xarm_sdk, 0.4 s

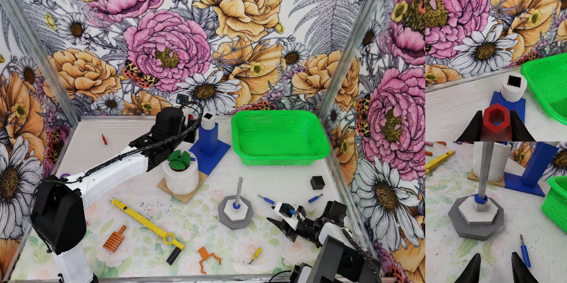R 220 -258 75, 57 73 -36, 82 -52 24, 36. L 475 16 258, 88 -29 -37, -31 -95 0, 31. Camera -145 -50 876, 65 -1 -76, -2 -100 0
right.set_servo_cartesian([220.4, -257.5, 75.3, 146.6, -64.3, 88.2])
right.set_gripper_position(331)
left.set_servo_cartesian([475.4, 15.9, 258.1, 179.3, -68.4, -17.7])
left.set_gripper_position(289)

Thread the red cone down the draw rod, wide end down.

right.set_servo_cartesian([220.2, -257.3, 75.3, 146.7, -64.3, 88.1])
right.set_gripper_position(337)
left.set_servo_cartesian([408.4, 4.4, 289.1, 182.3, -68.7, -17.6])
left.set_gripper_position(0)
